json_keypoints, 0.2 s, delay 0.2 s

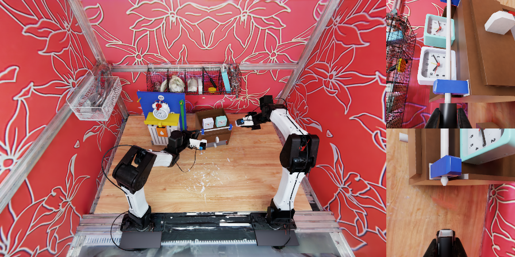R 477 -236 173, 38 46 -80, 85 16 50, 17. L 422 43 173, 75 -63 -17, -25 -4 -97, 18. Camera -153 63 862, 66 0 -75, -1 -100 -1
{"right": {"points": [431.1, -290.3, 269.7, 461.5, -238.7, 164.0, 493.1, -232.6, 182.6]}, "left": {"points": [331.0, 118.7, 192.9, 416.8, 41.8, 154.4, 426.2, 43.3, 190.7]}}

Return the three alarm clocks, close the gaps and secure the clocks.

{"right": {"points": [425.2, -271.5, 270.6, 465.4, -220.1, 169.4, 482.4, -217.5, 179.5]}, "left": {"points": [332.0, 113.3, 192.5, 420.0, 36.8, 162.2, 425.0, 37.6, 181.5]}}
